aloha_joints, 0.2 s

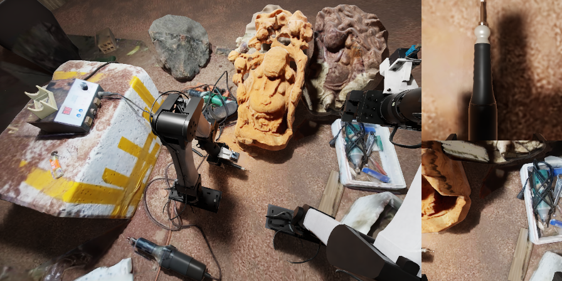R joints -12 76 98 -84 -6 -12, 273 -238 462, 48 1 -88, 1 -100 0, 95. L joints 1 112 32 -17 25 99, 194 125 62, -10 -42 -90, -99 14 5, 57. Camera -40 10 860, 37 24 -90, 27 -95 -14
[0.012, 1.951, 0.561, -0.297, 0.436, 1.734, 0.61, -0.212, 1.327, 1.707, -1.463, -0.104, -0.207, 1.00]

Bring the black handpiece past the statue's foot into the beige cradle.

[0.005, 2.076, 0.555, -0.135, 0.510, 1.733, 0.61, -0.212, 1.327, 1.707, -1.463, -0.104, -0.207, 1.00]
